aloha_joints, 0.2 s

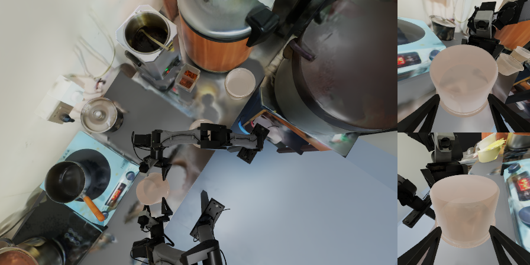R joints 33 137 109 -47 -69 -58, 331 169 101, -42 84 -34, 90 34 -27, 87. L joints 43 86 40 -42 70 70, 265 268 112, 65 -68 -35, -61 -73 29, 88. Camera 205 -9 1055, 7 -11 -99, -85 -53 0
[0.754, 1.499, 0.701, -0.726, 1.228, 1.221, 0.95, 0.572, 2.397, 1.906, -0.825, -1.197, -1.014, 0.94]

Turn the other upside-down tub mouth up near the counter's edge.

[0.793, 1.678, 0.837, -1.231, 1.328, 1.247, 0.95, 0.592, 2.364, 1.904, -0.908, -1.312, -0.532, 0.94]
